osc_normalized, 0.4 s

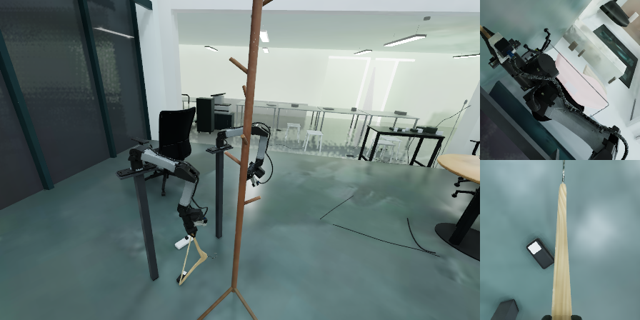R 226 -103 426, 6 22 -97, 96 -28 0, 12. L 270 298 703, 24 -92 -32, 71 -6 70, 59. Camera 1148 -680 1417, -63 67 -38, 71 70 5

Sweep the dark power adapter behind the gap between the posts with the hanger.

[-0.067, -0.005, -0.002, 0.008, 0.046, 0.016, 1.00, 0.000, 0.000, 0.000, 0.000, 0.000, 0.000, -0.29]
